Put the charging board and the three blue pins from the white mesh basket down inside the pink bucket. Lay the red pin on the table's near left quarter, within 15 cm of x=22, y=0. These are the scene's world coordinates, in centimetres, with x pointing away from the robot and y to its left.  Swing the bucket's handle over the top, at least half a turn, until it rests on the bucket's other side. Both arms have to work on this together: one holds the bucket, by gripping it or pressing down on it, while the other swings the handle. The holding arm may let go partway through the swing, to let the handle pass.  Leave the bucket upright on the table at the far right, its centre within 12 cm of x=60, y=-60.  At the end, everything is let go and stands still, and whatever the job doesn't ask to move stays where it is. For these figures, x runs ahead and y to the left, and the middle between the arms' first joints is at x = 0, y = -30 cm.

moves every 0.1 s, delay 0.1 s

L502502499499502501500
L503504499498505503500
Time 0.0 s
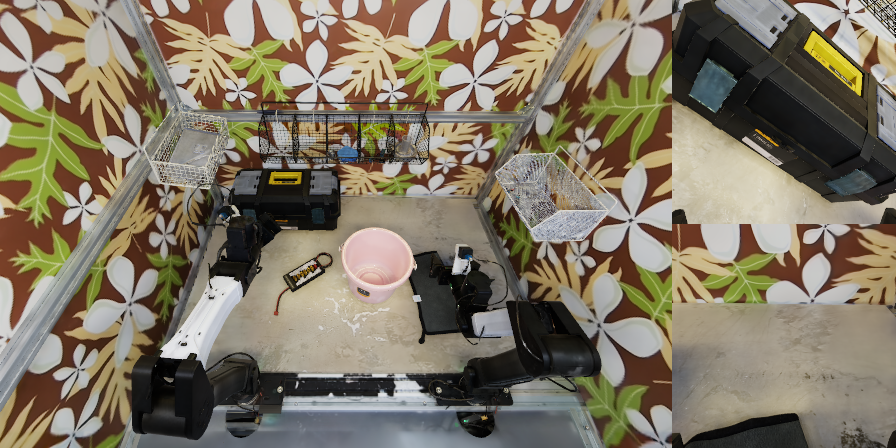C551 R595689376502521598600498498093 L445660386495543590579447530094

L507509497496511506500
L511514495494516509500
L512518493492520512500
L513521492491523514500
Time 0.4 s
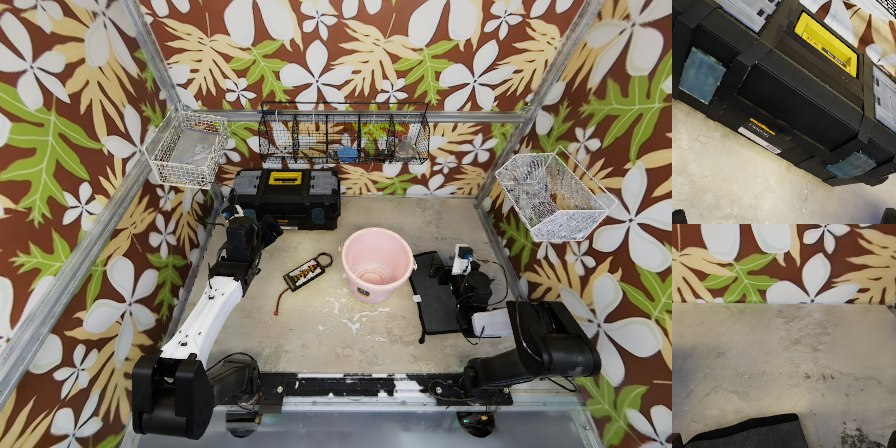C551 R595689376502521598600498498093 L448662385502546589584451524094

L515522492491525515500
L516523492491526515500
L516523492491526515500
L516521492491526515500
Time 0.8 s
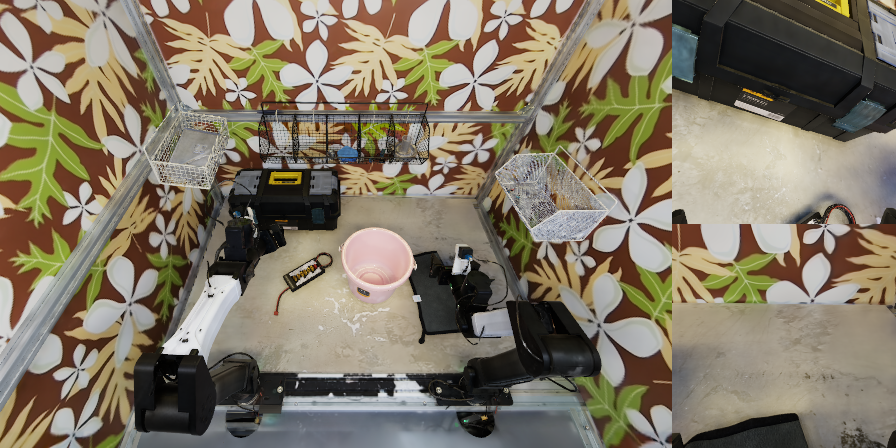C551 R595689376502521598600498498093 L452668382514554583593463508094

L515518492492526515500
L515514493493527515500
L515511494494527514500
L514511494494527514500
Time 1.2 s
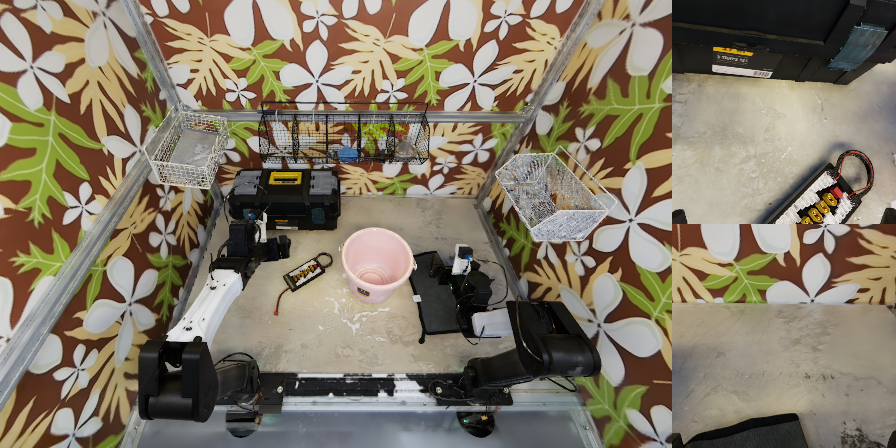C551 R595689376502521598600498498093 L456676379525565571596475488094

L514513493494527514500
L515514492493527514500
L516514491493527514500
L516514491493527513500
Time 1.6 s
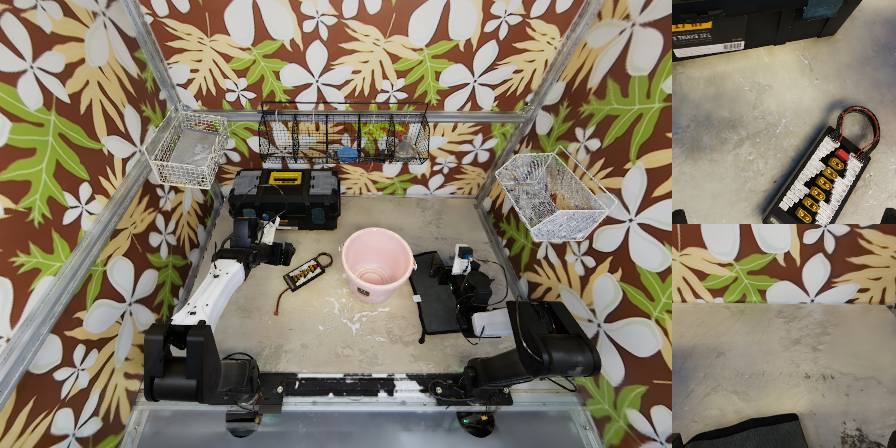C551 R595689376502521598600498498093 L459681378532574559593486467094

L517514490493528513500
L517515490492528513500
L517515490492528513500
L516514490492526512500
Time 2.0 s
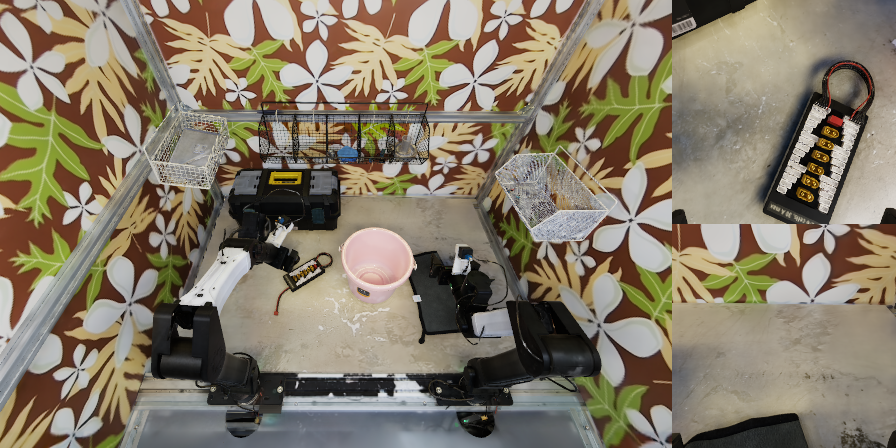C551 R595689376502521598600498498093 L464687376534583544584494446094

L511510491494520509500
L508508492495517508500
L506507493496515508500
L507507495496514507500
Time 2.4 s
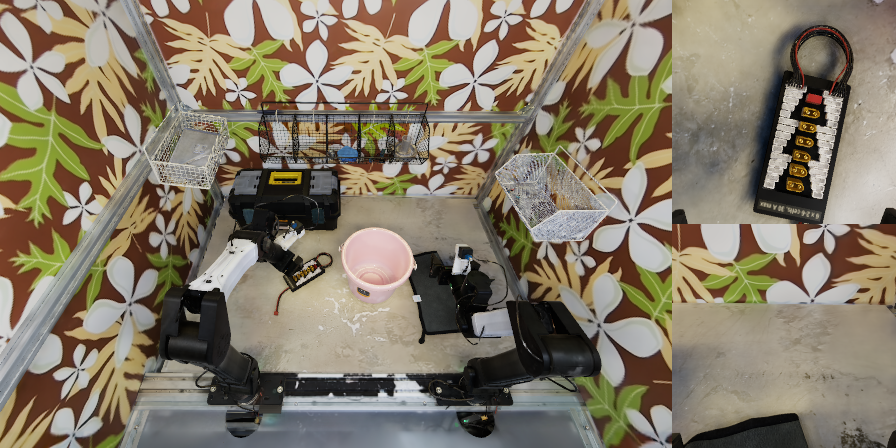C551 R595689376502521598600498498093 L467691373534588532573497431094

L506507495496513507500
L504505496497510505500
L504504496497510505500
L504504497497510506500
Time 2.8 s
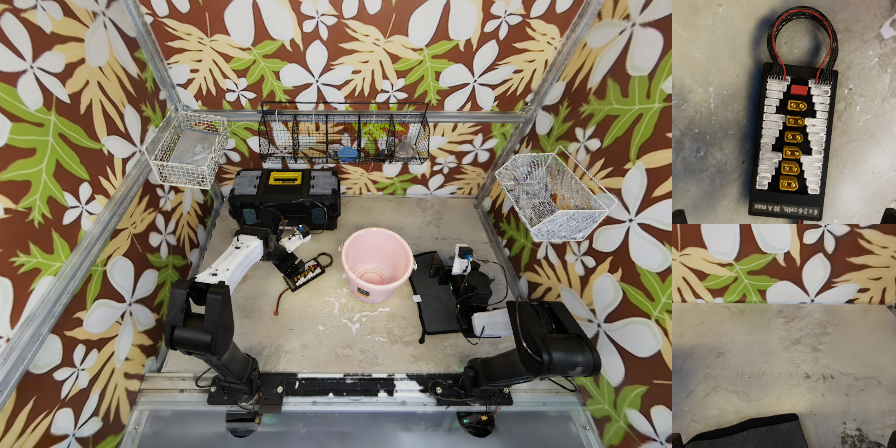C551 R595689376502521598600498498093 L469693372533591525565498424094

L505504498497509505500
L503503498498507504500
L501501497498505503500
L500499499499503502500
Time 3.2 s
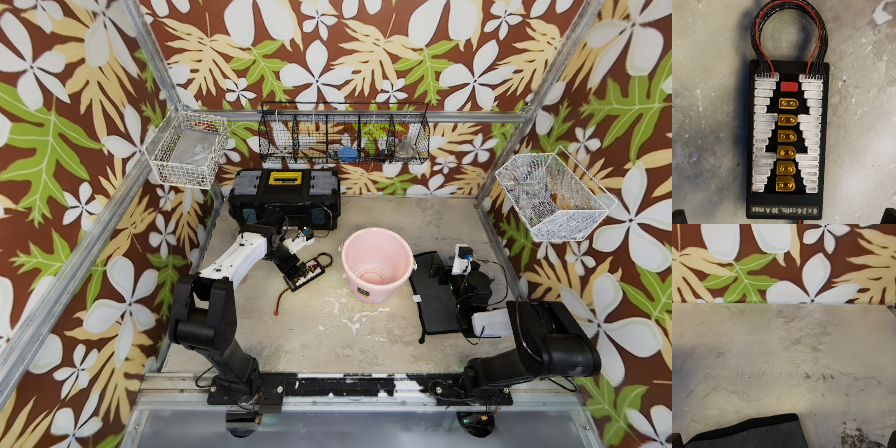C551 R595689376502521598600498498093 L470694371531593521560499420094

L501498499
L501498500
L501498500
hold
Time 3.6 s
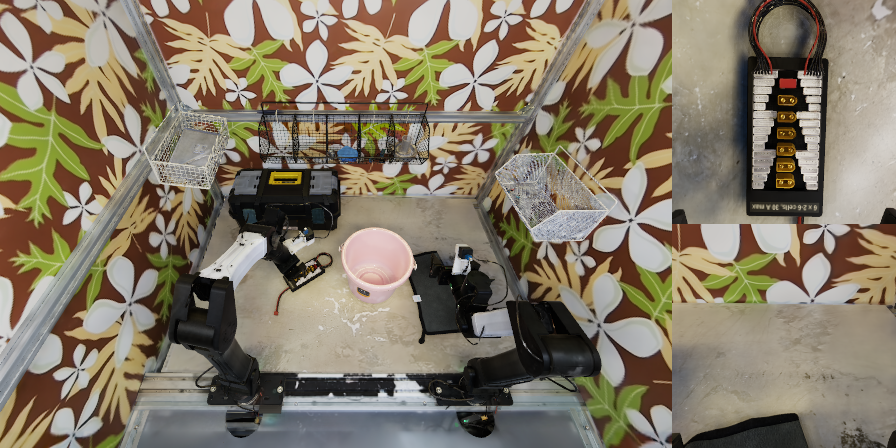C551 R595689376502521598600498498093 L470694371530593521559499419094

hold
hold
hold
hold
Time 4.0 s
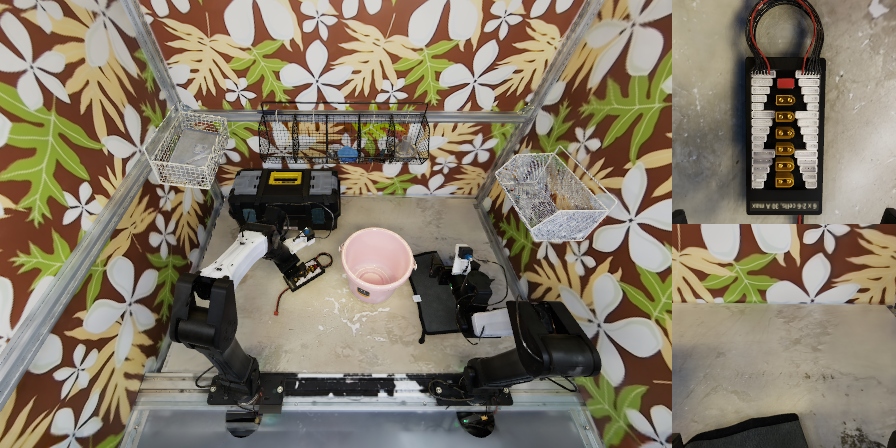C551 R595689376502521598600498498093 L470694371530593520558499418094

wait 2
L502504502
L504508502
L507518505
L510526508
L510534508
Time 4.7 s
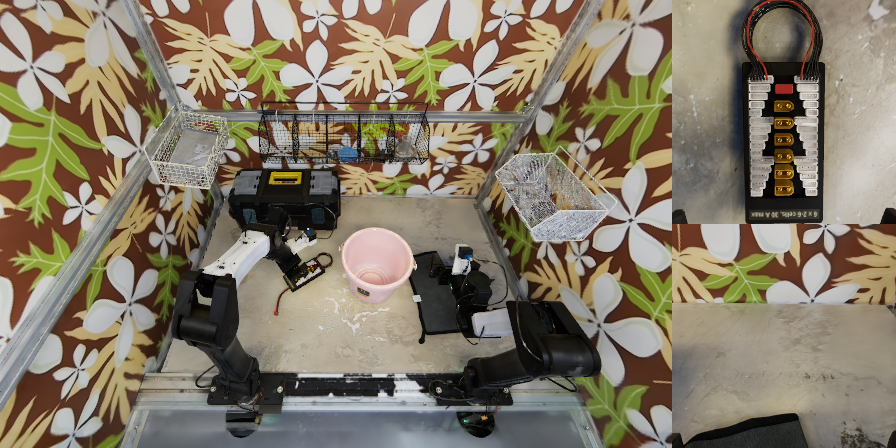C551 R595689376502521598600498498093 L472696372530593519556499417094

L510536507
L506526506
L505521506501498499500
L504518505
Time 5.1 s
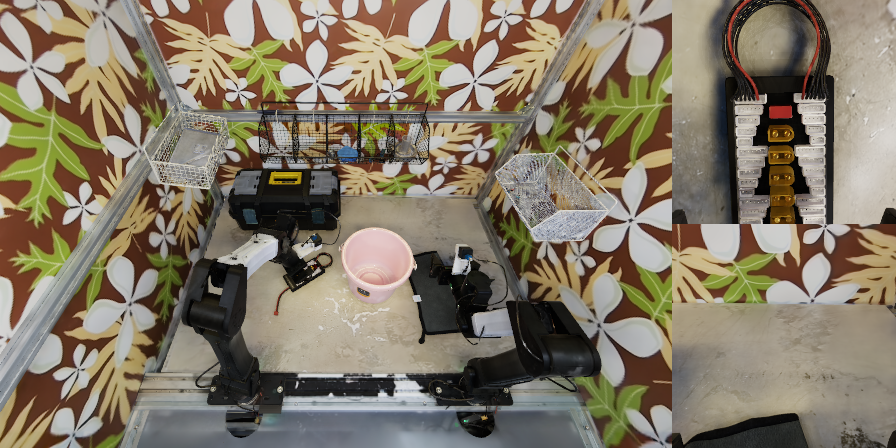C551 R595689376502521598600498498093 L475705374530594518555499417094

L504519503
L503520500
L501517499
L500516499
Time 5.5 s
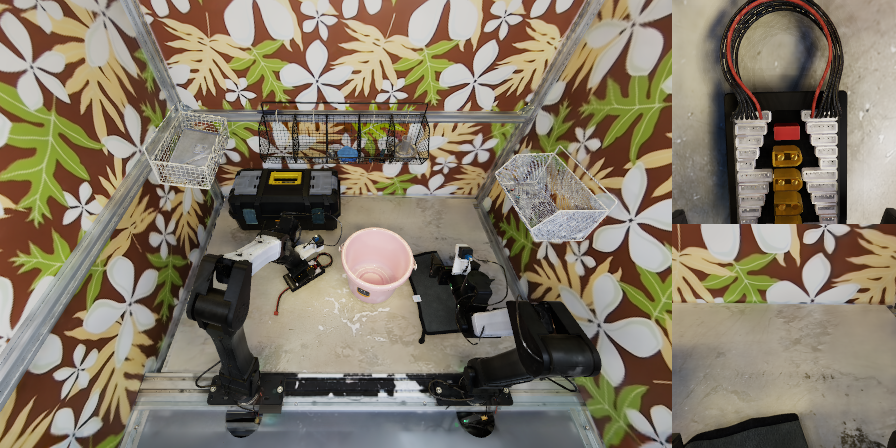C551 R595689376502521598600498498093 L476709375530593519555499417094

L500515499
L500513498
L500513497
L500514497
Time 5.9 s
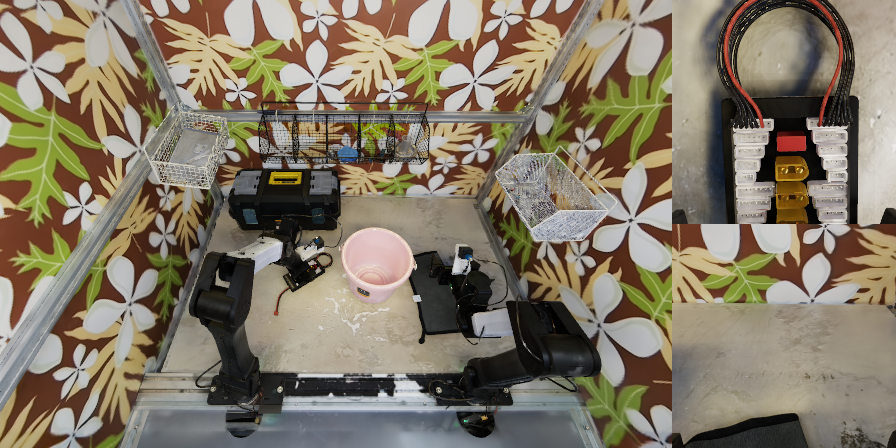C551 R595689376502521598600498498093 L476712376530593519555500417094

L500512496
L499510496
L499508495
L499507496
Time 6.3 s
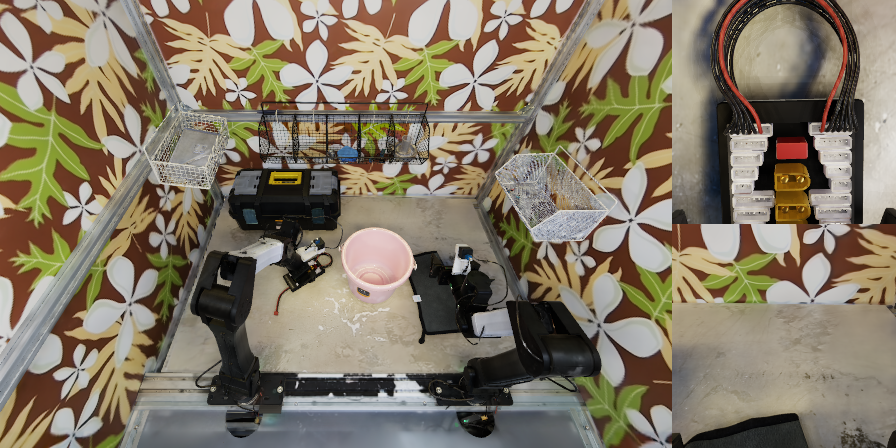C551 R595689376502521598600498498093 L477714376530593520555500417094

L499507495
L499507495
L499506496499498500460
L499503498500499500460
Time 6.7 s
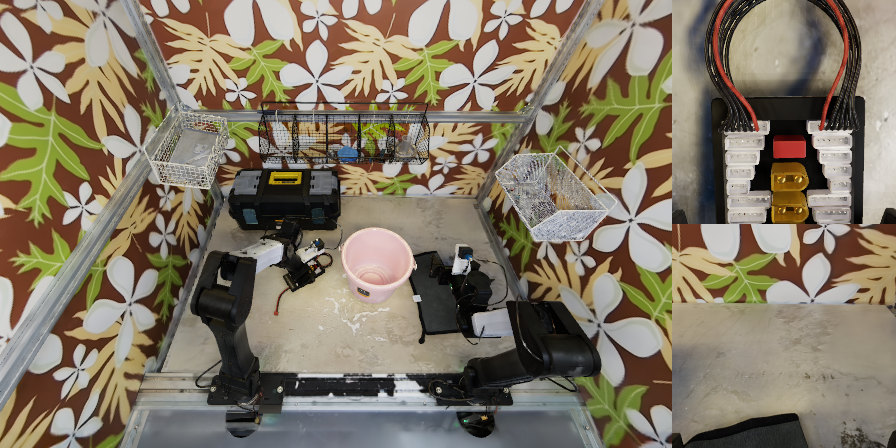C551 R595689376502521598600498498093 L476715375530593519556499417085

L500501500500499500460
L500501500500500500460
L499501500500500500460
L499501500500500500460
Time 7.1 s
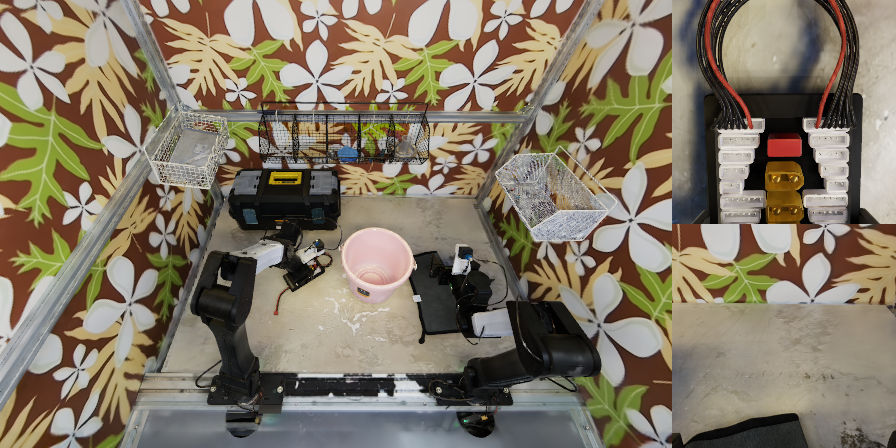C551 R595689376502521598600498498093 L476715375530593519557499418067

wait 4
L500496500
L500492500
L500481500
L500470500
L502458501
L505448503
L510440507504501498490
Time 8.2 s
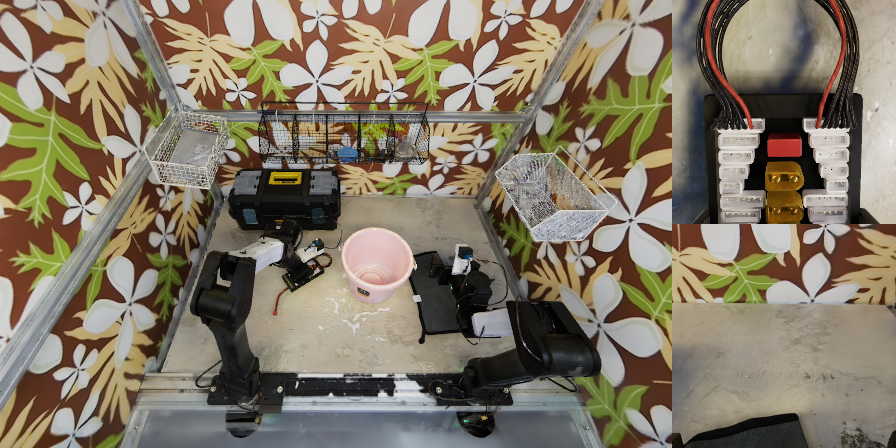C551 R595689376502521598600498498093 L476712374529594516557497418067

L512438506504501498490
L514439505503500499490
L514440503
L515440502
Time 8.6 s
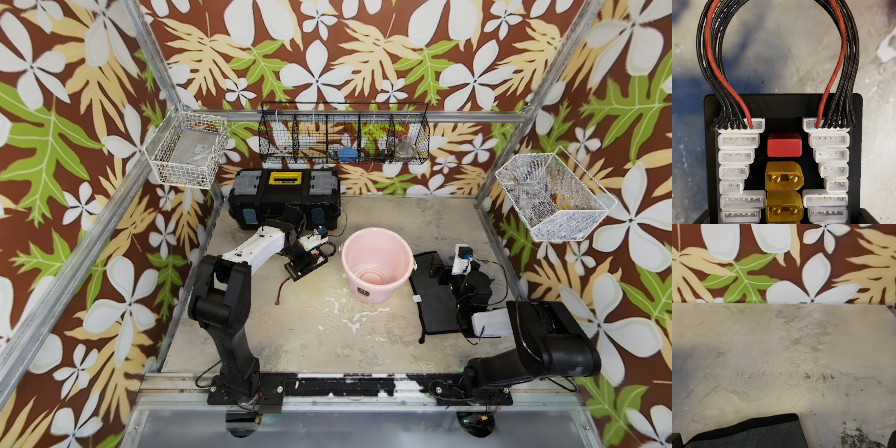C551 R595689376502521598600498498093 L480699378529594519557499418067

L514441501
L513443500501500499490
L513446499
L513450499
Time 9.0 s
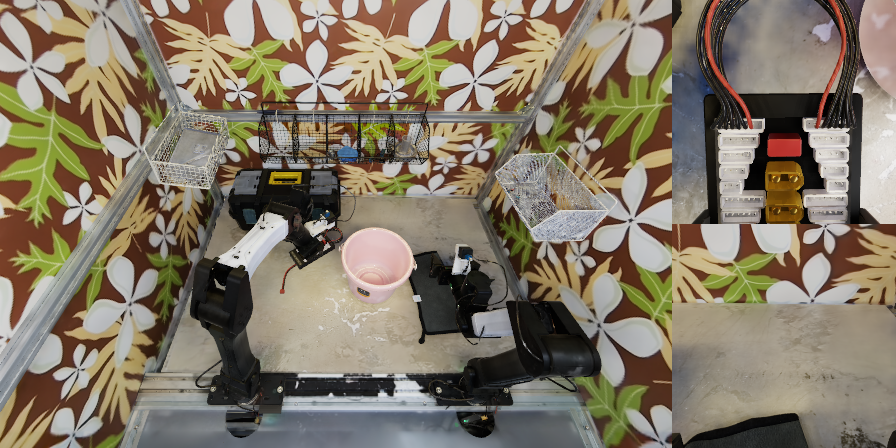C551 R595689376502521598600498498093 L486682380530593522556501417067

L514454498499500500490
L515457497499500499490
L516458495500500499490
L518457495502500498490
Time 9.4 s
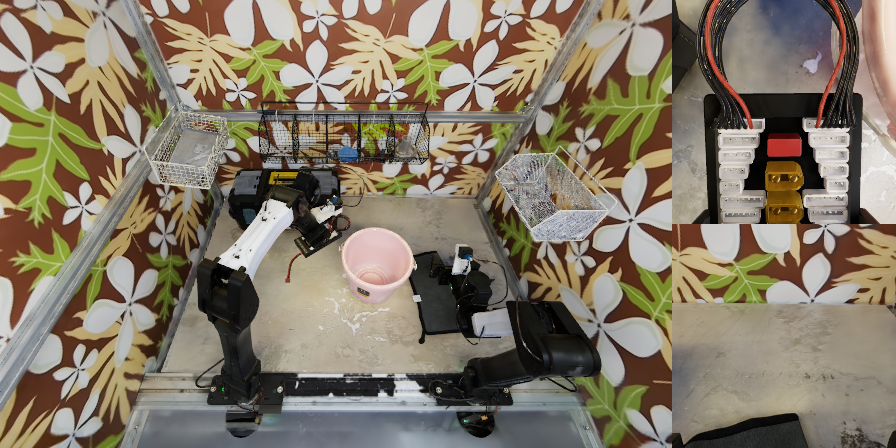C551 R595689376502521598600498498093 L492669382532592523556502417067

L520457496503500497490
L521457495504500496490
L522457496505499495490
L523460495506499495490
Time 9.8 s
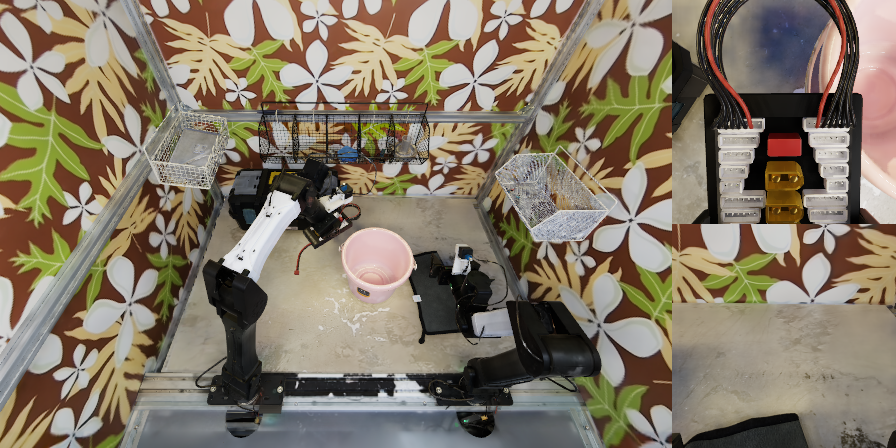C551 R595689376502521598600498498093 L500657382535590527556503417067

L525461495506499495490
L528466493506500495490
L530470492506499494490
L532479488505499494490
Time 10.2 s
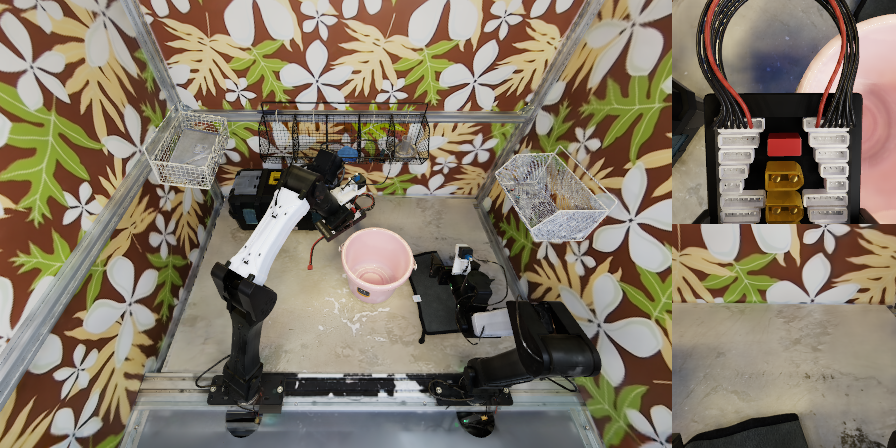C551 R595689376502521598600498498093 L509648381540586532555506417067

L534482488504499494490
L534488489504499495490
L534493490503499495490
L530503490501498498490
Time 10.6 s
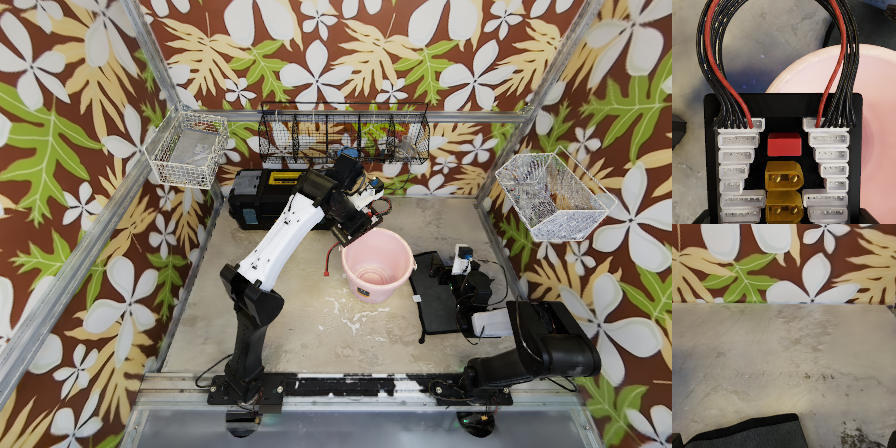C551 R595689376502521598600498498093 L521647375542585532554504416067

L526510491499498500490
L517510495
L513510496498498501490
L510506497499498500490
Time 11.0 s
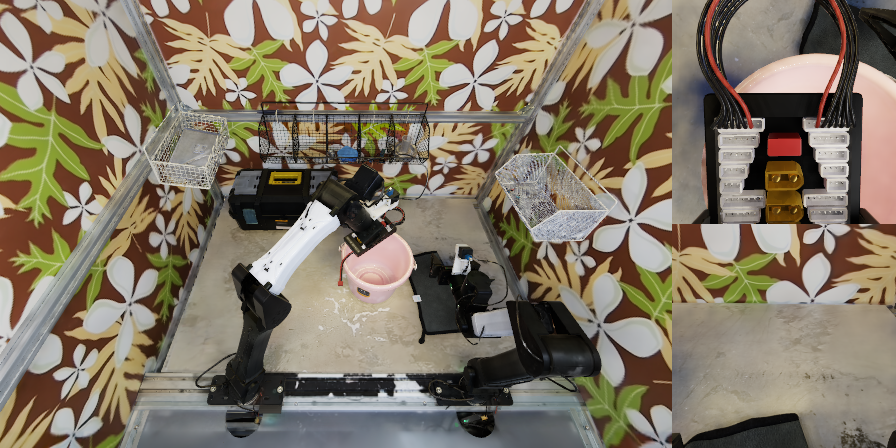C551 R595689376502521598600498498093 L529652370541587528554502416067

L510504497499499500490
L510502496
L509501496500500500490
L507500497
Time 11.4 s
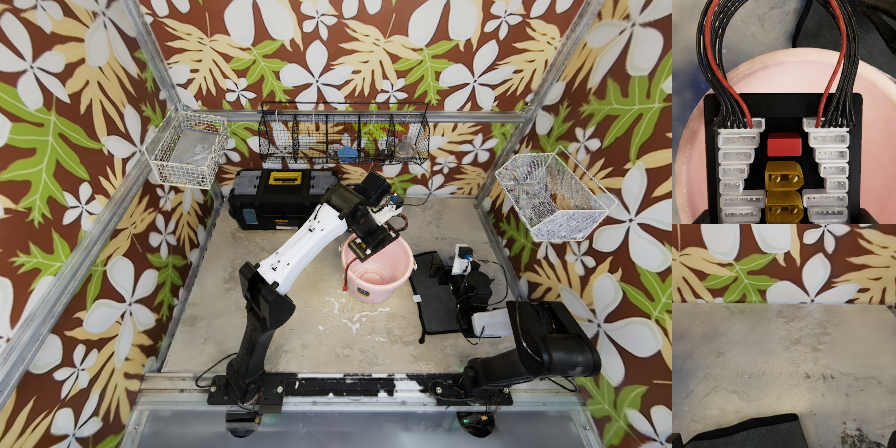C551 R595689376502521598600498498093 L532656369539589526555500416067

L506499498500499500490
L505499499
L505499499500500500490
L505497499
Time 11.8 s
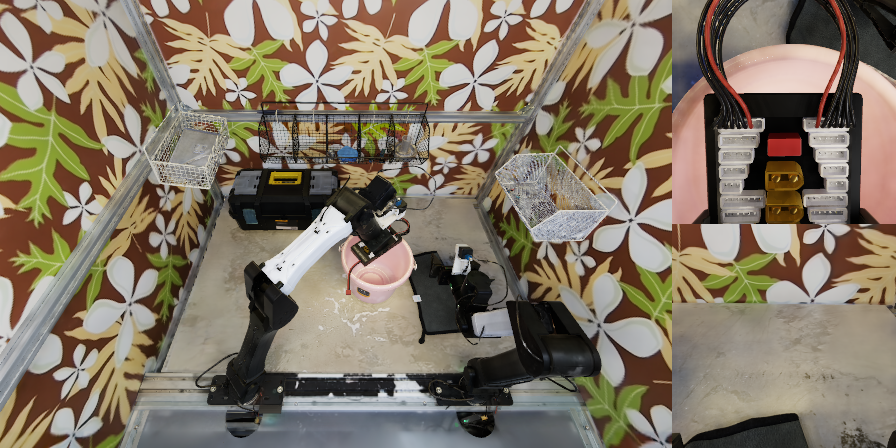C551 R595689376502521598600498498093 L534659367537590524555499417067

L503494499
L502490500
L500488500
L500488501
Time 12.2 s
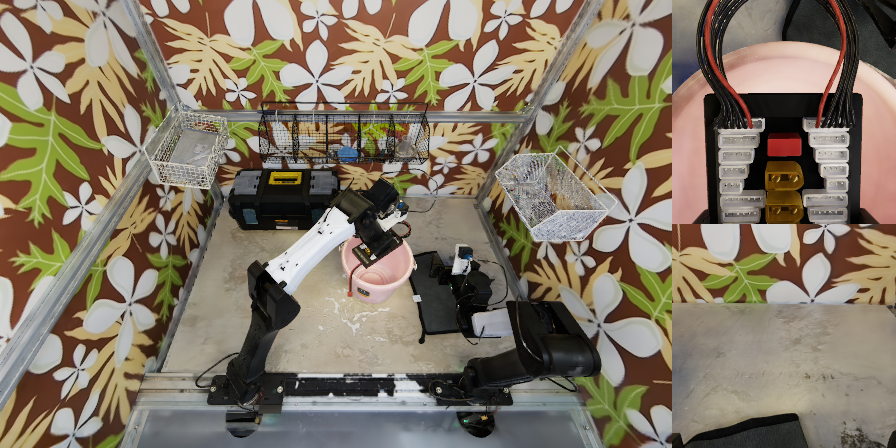C551 R595689376502521598600498498093 L535661367536590523555499417067

L500488501503500498490
L500488501503500498490
L500489501
L500489500
L500491500
L500493499
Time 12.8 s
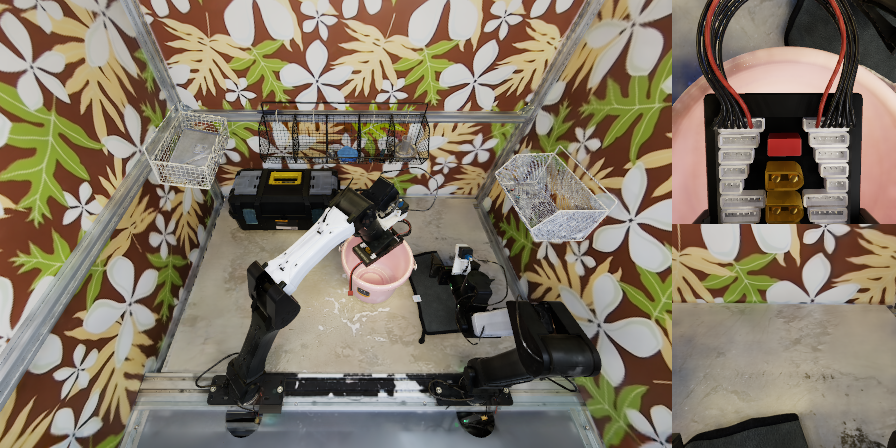C551 R595689376502521598600498498093 L535659367537590524555500417067

L499495499
L499496499
L499497499
L499497499
L499497499
L499497499
L499497499
L499498499
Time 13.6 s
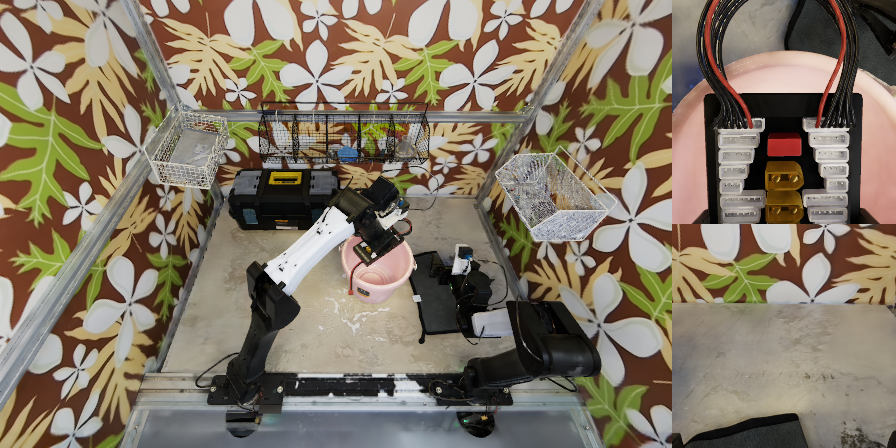C551 R595689376502521598600498498093 L535658367538589525555500417067

hold
hold
L500503500
L500503500
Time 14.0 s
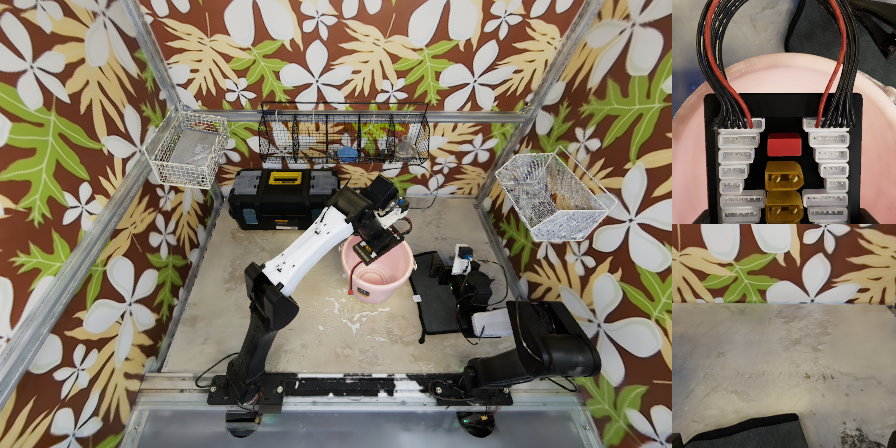C551 R595689376502521598600498498093 L535657367538589525555500417066

L500503500
L500502501
L500502500
hold
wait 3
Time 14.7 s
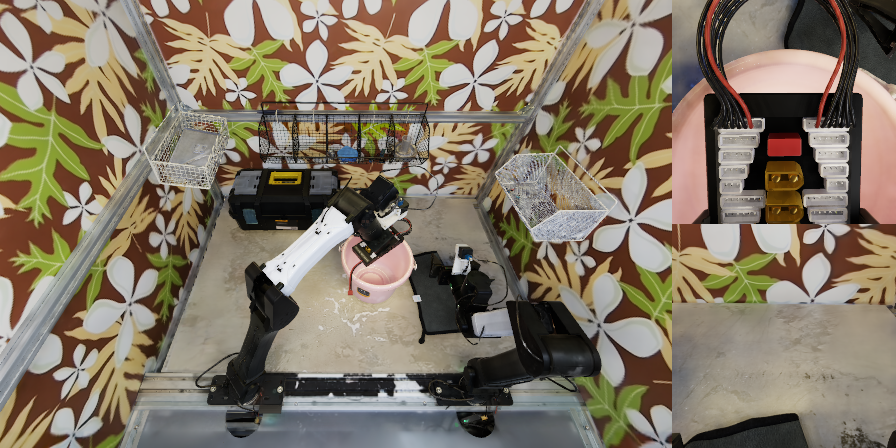C551 R595689376502521598600498498093 L535658367538589525555500417066

hold
L501505501
L501510501
L502521501
L504526502501500499490
L506529503501500499490
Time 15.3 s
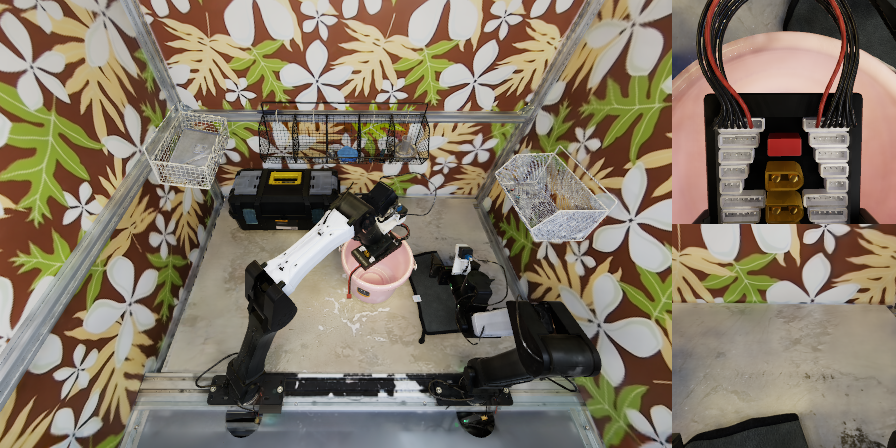C551 R595689376502521598600498498093 L534665366535591522555499417066

L509529506
L509530506501500499490
L507531506501500499490
L506529506501500499490
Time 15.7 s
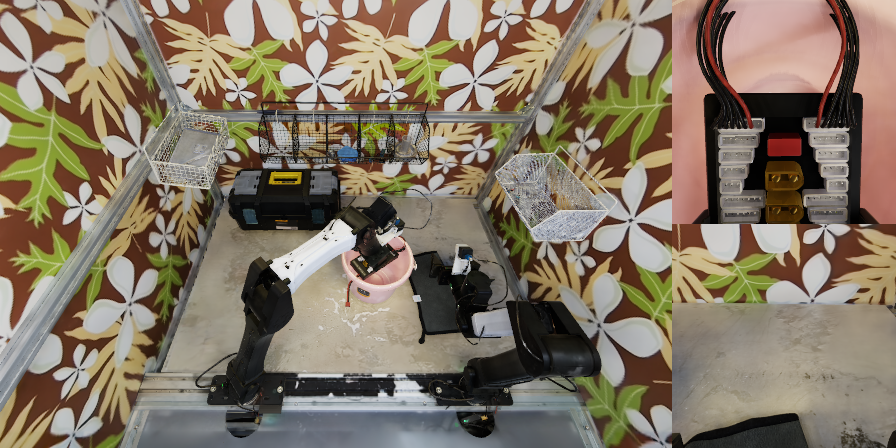C551 R595689376502521598600498498093 L534677366533592520555499416066

L505533505500500500490
L504532505500499501490
L505532505
L505536505
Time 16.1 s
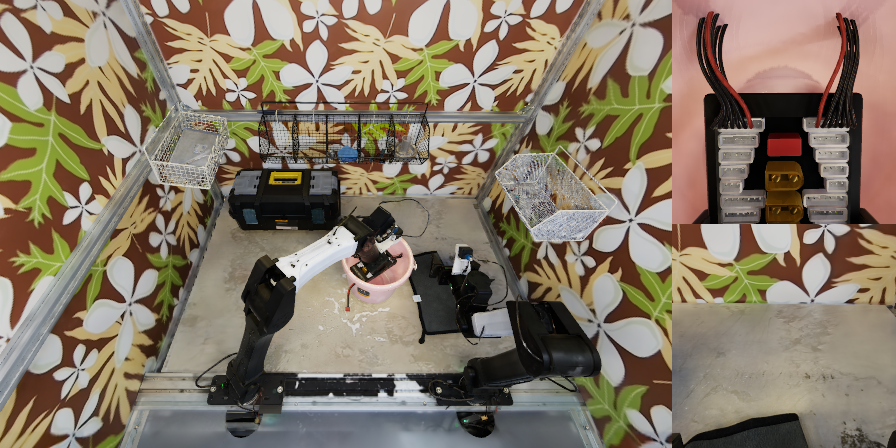C551 R595689376502521598600498498093 L534686366532593520555499416066

L504539504499500501490
L504538504
L505538504499500501490
L504533503
